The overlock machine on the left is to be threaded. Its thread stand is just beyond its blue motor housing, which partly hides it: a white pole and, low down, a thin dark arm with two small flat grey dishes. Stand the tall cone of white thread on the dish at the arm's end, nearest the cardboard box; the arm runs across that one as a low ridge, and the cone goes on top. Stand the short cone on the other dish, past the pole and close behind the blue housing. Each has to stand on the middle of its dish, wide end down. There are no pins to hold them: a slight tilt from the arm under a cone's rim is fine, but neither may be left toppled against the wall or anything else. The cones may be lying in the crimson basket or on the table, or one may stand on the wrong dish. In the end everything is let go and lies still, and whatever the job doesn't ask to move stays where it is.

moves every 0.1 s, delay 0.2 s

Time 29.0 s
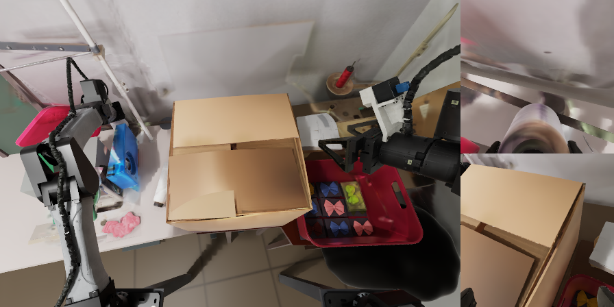C563 R551592312448560561584521551093 L380668383467577554590508543049

L502514495492498500490
L502515493492498500490
L502513492492498500490
L502510492494498500490
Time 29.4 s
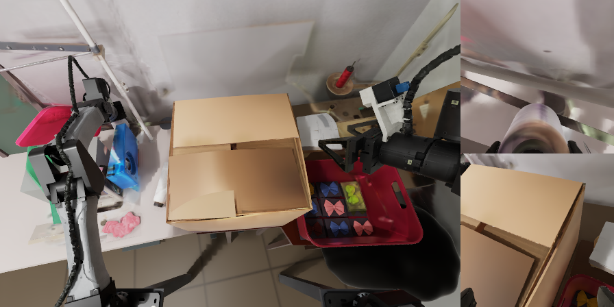C563 R551592312448560561584521551093 L380670384467579551589509544049

L502507492495499500490
L502506492495499500490
L502506492495499500490
L502506493496499500490
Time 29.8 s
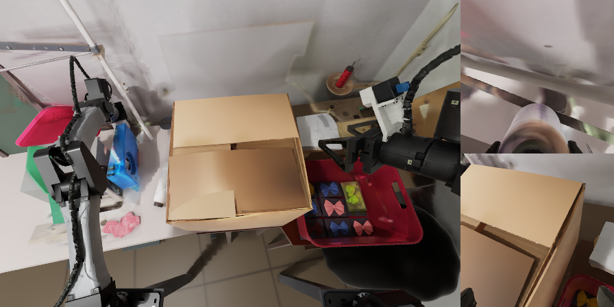C563 R551592312448560561584521551093 L380671384467580550589509545049

L502504495497500500490
L502503498
L503503499
L502502500
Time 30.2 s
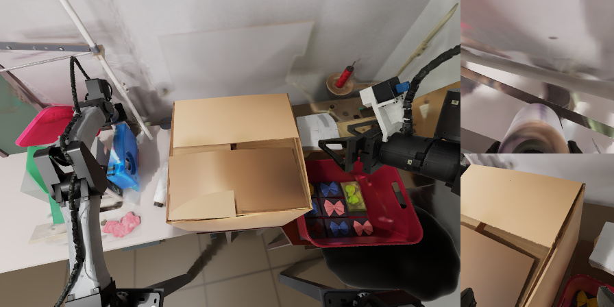C563 R551592313448560561584521551093 L380672382466582547588511546049

L502501500
L502501500
L502501500
L502501500
L502501500
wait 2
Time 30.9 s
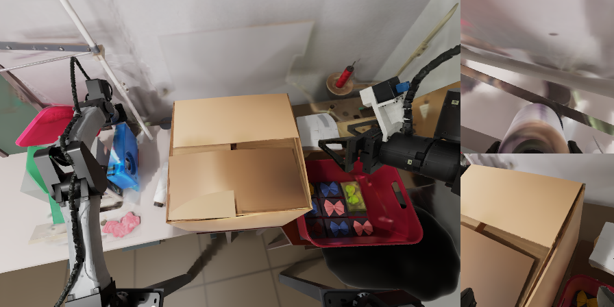C563 R551592313448560561584521551093 L380673382466582546588511545049

L500497502
L500497502
L500497502
L500497502
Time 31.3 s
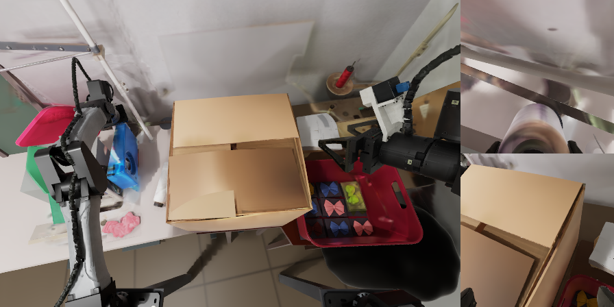C563 R551592313448560561584521551093 L381674382466582546588511545049

L500497501
L500497501
L500497501
L500497501
L501495502
L502494502
L503494503
L504494504
L503496503
L502500502
L501504499
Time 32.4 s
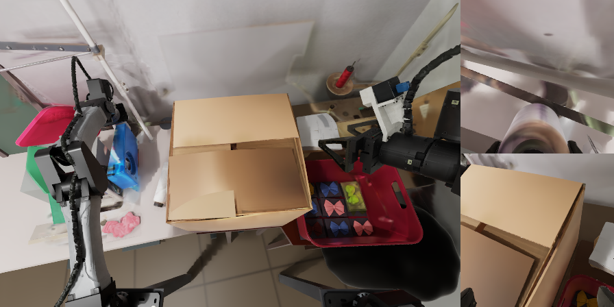C563 R551592313448560561584521551093 L381672383466582547589511545049

L500504498
L500504498
L500505498
L500504498
L500504499
L500504499
L500503499
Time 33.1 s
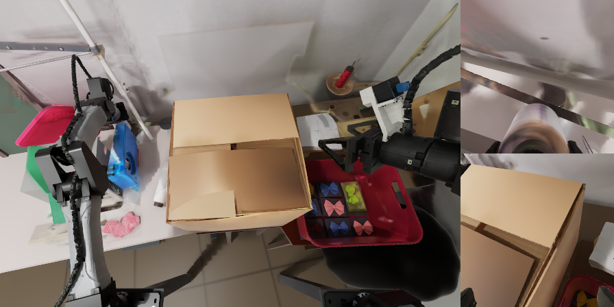C563 R551592313448560561584521551093 L382672383467582547589511544049

hold
hold
hold
L500502500
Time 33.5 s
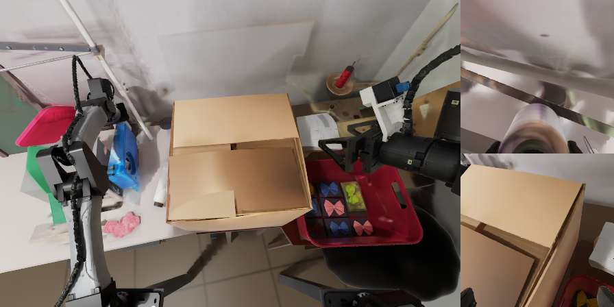C563 R551592313448560561584521551093 L382673383467582546589511544049

L499503500
L500503500
L499503500
L499502500500499500514
L499502500500499500512
L499501500500499501511
hold
L500503499
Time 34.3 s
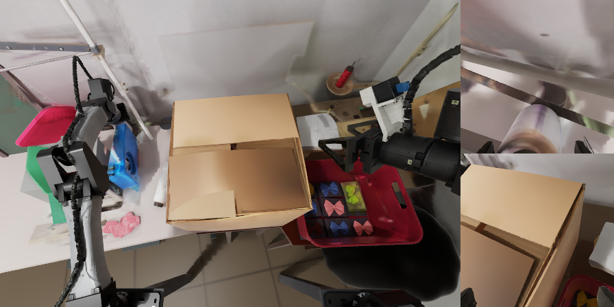C563 R551592313448560561584521551093 L382672383466582547589511545060

L500504499
L504494493
L509484488
L513472481500501499500
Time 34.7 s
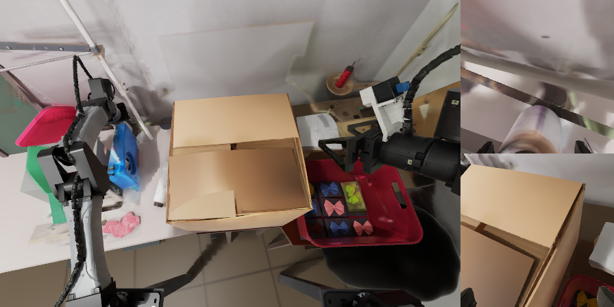C563 R551592313448560561584521551093 L382673383466582546588511545060

L514447485505501500500
L516432483511503500500
L518424482517505500500
L521422478520507500500
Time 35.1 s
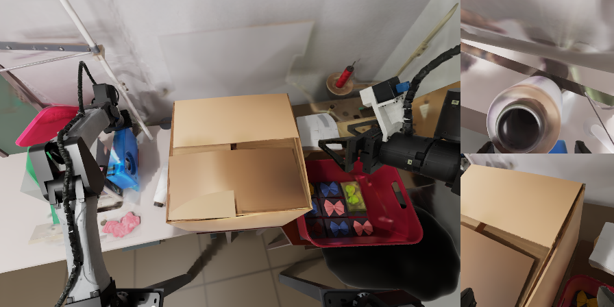C563 R551592313448560561584521551093 L386674375467585541589513544060

L523423480523509499500
L523425481524511499500
L526428480524512499500
L519444490519510500500
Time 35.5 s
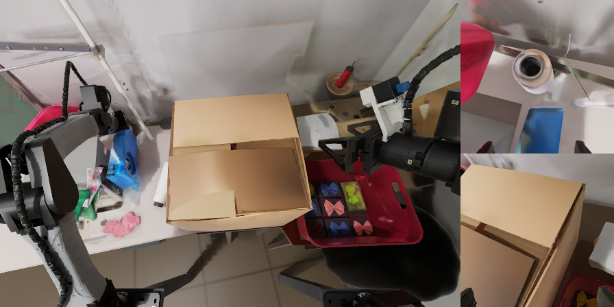C563 R551592313448560561584521551093 L392657363470580552591507542060

L513459500514508500500
L507474507509506501500
L505486502505505501500
L505488499503504501500
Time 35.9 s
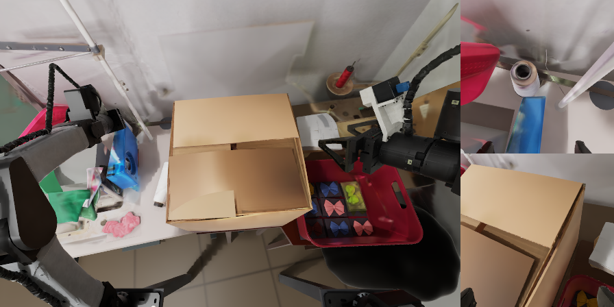C563 R551592313448560561584521551093 L397644359473571565593501537060

L505489498502504500500
L504488499502503500500
L503486500503503500500
L501490500
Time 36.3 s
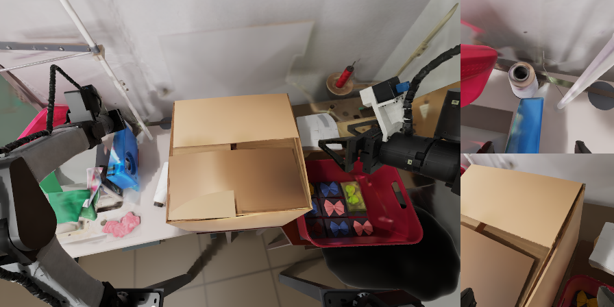C563 R551592313448560561584521551093 L397644359474570567594500535060

L500496500
hold
L498504499
L498503499
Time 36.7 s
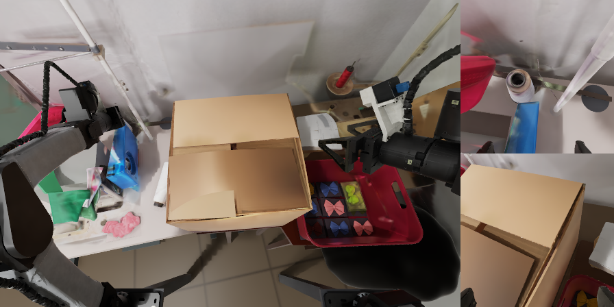C563 R551592313448560561584521551093 L398640360476568569594500533060

L498503499
L499503499
L499503499
L499503500
L499503500
L500502500
L500502500
L500502500
L500502500
L500502500
L500502500
L500502500
L507499487499502500500
L515497474499504500500
L521492463499506500500
L524479464502508501507
L526472469504509501507
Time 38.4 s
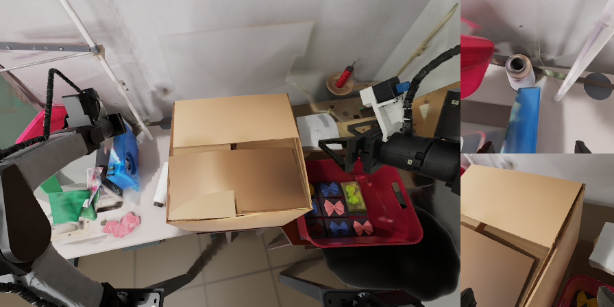C563 R551592313448560561584521551093 L400645353477572566595500532060

L526476469504509501500
L525487466503510501505
L525494464502510501500
L525497464502511501500
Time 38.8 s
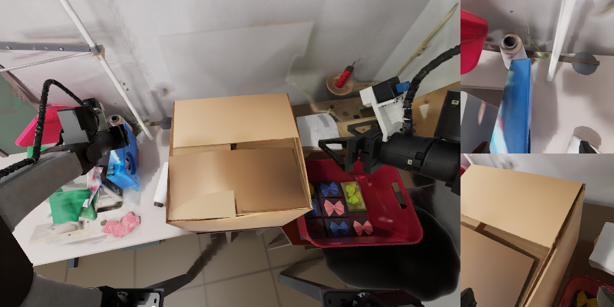C563 R551592313448560561584521551093 L407640341482571568597500525067

L525499467502511501505
L524502468503512500500
L523505469503512500500
L521512470503512500500
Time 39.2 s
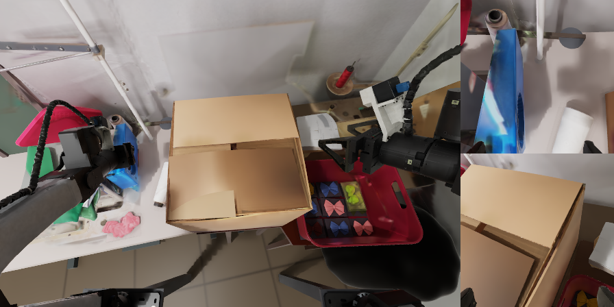C563 R551592313448560561584521551093 L414643327488573568599500517073

L520515473504512500500
L519517475505512501500
L517520479505512501506
L515521483506512500506
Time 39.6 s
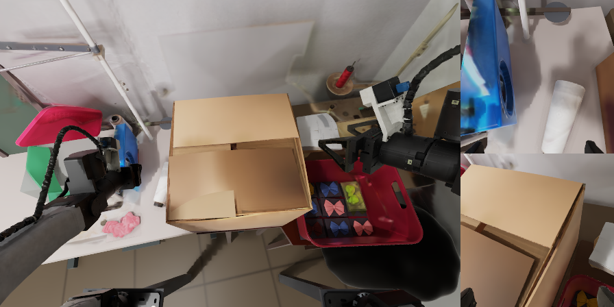C563 R551592313448560561584521551093 L419650315495574567600500507074

L513522487507512500500
L511526489507512500500
L510530490506511500500
L507530493507511500500
